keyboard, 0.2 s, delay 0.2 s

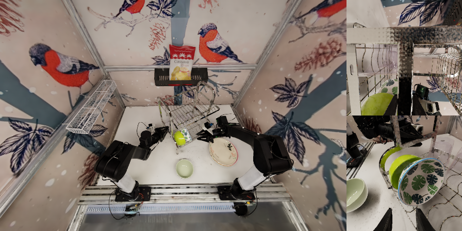R 171 660 360, -94 35 0, 5 12 99, 30. L -50 651 419, 69 10 72, 8 -100 6, 19. Camera 797, -1 77 64, 100 1 0

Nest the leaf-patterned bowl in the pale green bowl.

R> f1 L> x13
